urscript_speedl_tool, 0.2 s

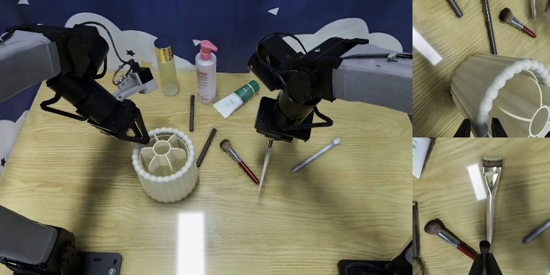R 139 525 338, -5 98 20, 96 10 -26, 6. L -139 499 316, 53 84 -10, 69 -50 -52, 24. Camera 616, -1 85 53, 100 1 0

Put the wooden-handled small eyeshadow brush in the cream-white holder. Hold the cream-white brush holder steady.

speedl(in_tool([-0.004, -0.077, -0.105, 0.24, 0.55, -0.41]), a=5) # right
rq_move(250) # right
speedl(in_tool([0.000, 0.000, 0.000, 0.00, 0.01, 0.00]), a=5) # left
rq_move(201) # left
